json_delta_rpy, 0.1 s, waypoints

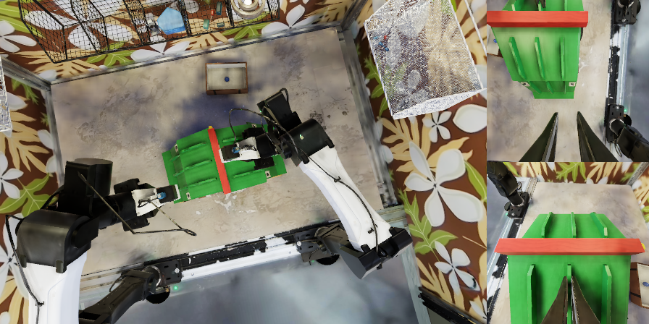R 316 -69 228, -3 72 -70, 100 5 0, 5. L 252 137 283, 3 -42 -90, -100 -6 -1, 27. Camera 248 -70 867, 8 -2 -100, -21 -98 0

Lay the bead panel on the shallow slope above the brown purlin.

{"right": {"position": {"x": 10.2, "y": -0.2, "z": 0.0}, "rotation": {"roll": 0.5, "pitch": 0.1, "yaw": 0.1}, "grip": 0.00}, "left": {"position": {"x": -0.3, "y": 0.0, "z": 0.0}, "rotation": {"roll": 0.7, "pitch": 0.4, "yaw": -0.1}, "grip": 0.30}}
